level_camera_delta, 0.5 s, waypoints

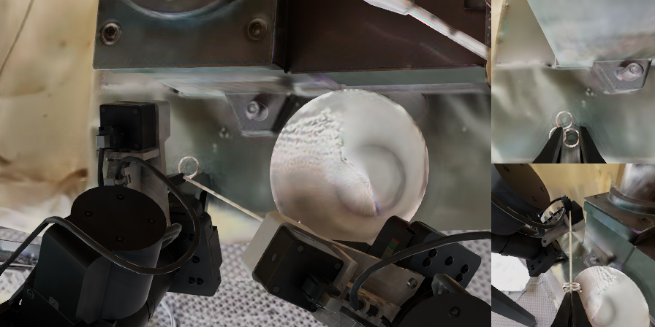R -210 599 55, -79 32 53, 56 0 83, 2. L -347 708 114, 2 77 64, 99 7 -12, 18. Camera 722, -38 91 17, 92 39 0

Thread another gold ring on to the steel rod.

R500500500500500500498 L504482506508500495499
